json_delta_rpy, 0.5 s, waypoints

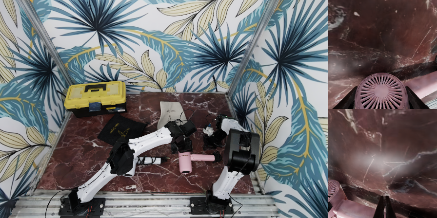R 281 -316 27, -10 32 -94, 1 -95 -33, 0. L 257 -191 41, -2 -31 -95, 0 -95 31, 66. Camera -111 -58 886, 62 -2 -78, -1 -100 2

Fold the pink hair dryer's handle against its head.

{"right": {"position": {"x": -23.4, "y": -0.3, "z": -0.4}, "rotation": {"roll": 0.1, "pitch": 0.2, "yaw": -0.3}}, "left": {"position": {"x": 0.8, "y": -5.8, "z": -0.3}, "rotation": {"roll": -1.5, "pitch": -0.4, "yaw": -0.5}, "grip": 0.28}}
